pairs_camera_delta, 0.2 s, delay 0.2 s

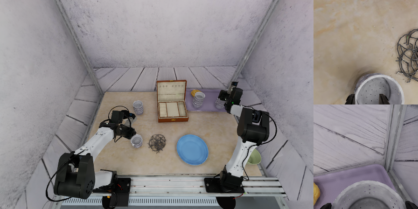R 526 -92 966, 26 -49 83, 96 20 -18, 76. L -153 181 831, 40 27 88, 86 23 -46, 26. Camera 851, -1 -65 -76

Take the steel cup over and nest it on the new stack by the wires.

R: position x=-72 y=+59 z=-86 rotation rx=+1.5 ry=-9.0 rz=-10.9 grip=-11 | L: position x=+92 y=-62 z=-33 rotation rx=-1.0 ry=+6.7 rz=+8.3 grip=+1
